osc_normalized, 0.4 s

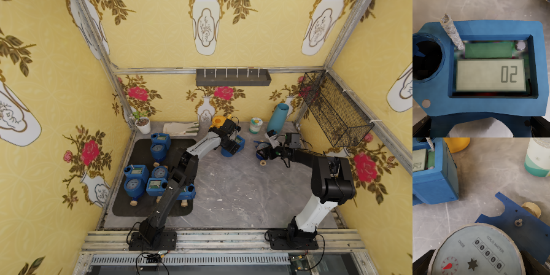R 443 -261 87, 60 48 -64, 53 -84 -14, 78. L 483 -72 67, 36 -36 -86, -71 -71 0, 87. Camera -138 65 883, 65 1 -76, 0 -100 -1

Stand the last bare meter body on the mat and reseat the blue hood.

[-0.018, 0.002, -0.037, -0.005, 0.036, -0.012, -0.32, 0.002, -0.003, -0.006, -0.007, -0.001, 0.001, -0.60]
